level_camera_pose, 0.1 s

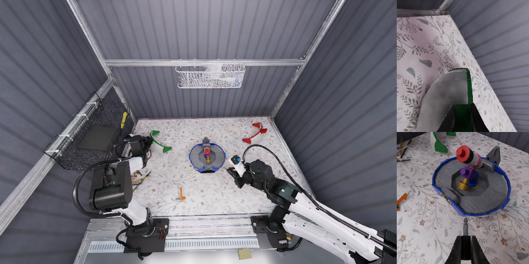R 153 638 277, -59 56 58, 70 1 71, 12. L -334 682 512, -13 42 90, 50 -75 42, 16. Camera 792, -1 77 64, 100 1 0
R538659319441556558570501571012 L416671378487542590550425542016

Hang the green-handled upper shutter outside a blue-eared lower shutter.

R538659319441556558570501571000 L423664369494535594550420533000
